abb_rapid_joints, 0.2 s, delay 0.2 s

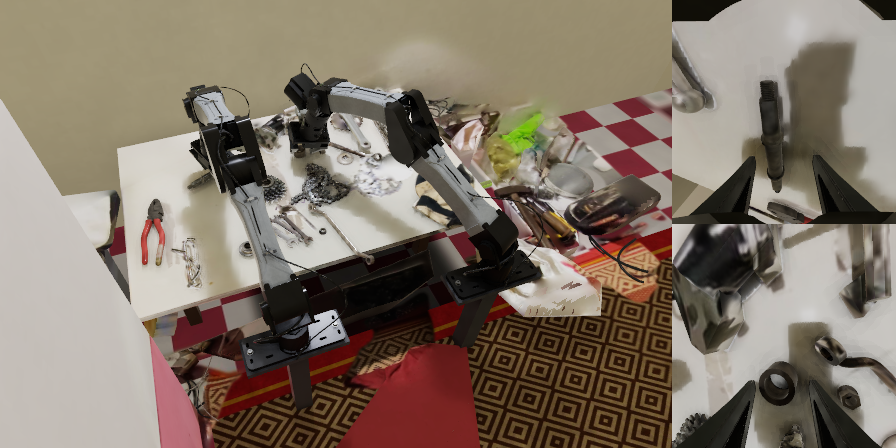R joints 27 151 138 -52 0 32, 540 41 21, 37 19 -91, -5 -97 -23, 56. L joints 4 147 133 -67 -7 70, 527 289 23, 15 13 -98, -89 -41 -19, 61. Camera -441 303 856, 62 -23 -75, -35 -94 0
T_ROB_R: MoveAbsJ [26.8,151.4,137.5,-51.6,-0.1,32.3], vmax, fine, tool0;
T_ROB_R: g_MoveTo 55.9;
T_ROB_L: MoveAbsJ [4.3,146.7,132.8,-67.3,-6.6,69.7], vmax, fine, tool0;
T_ROB_L: g_MoveTo 61.4;

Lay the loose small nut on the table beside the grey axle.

T_ROB_R: MoveAbsJ [26.0,140.1,130.5,-53.9,0.5,31.0], vmax, fine, tool0;
T_ROB_L: MoveAbsJ [1.2,128.7,115.4,-65.8,-4.3,63.6], vmax, fine, tool0;
T_ROB_L: g_MoveTo 61.6;
